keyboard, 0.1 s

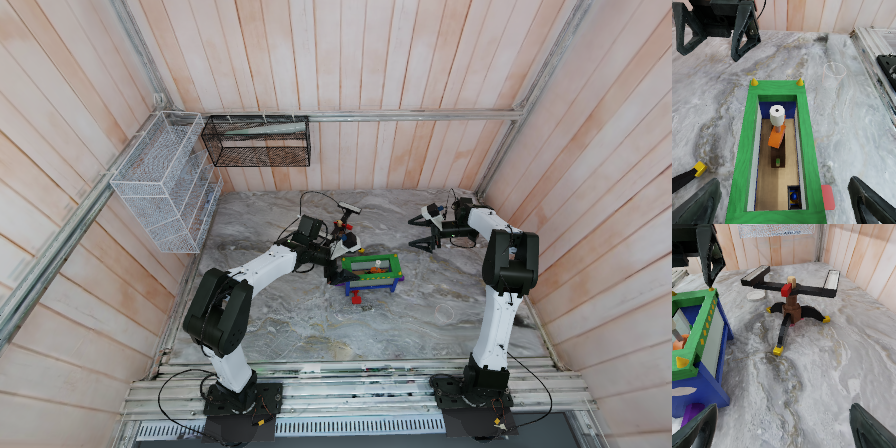R 253 758 575, -94 30 13, 14 4 99, 92. L 51 732 438, 87 49 4, 6 -3 -100, 92. Camera 880, 0 78 63, 100 0 0

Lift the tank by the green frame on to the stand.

L> d3 f2
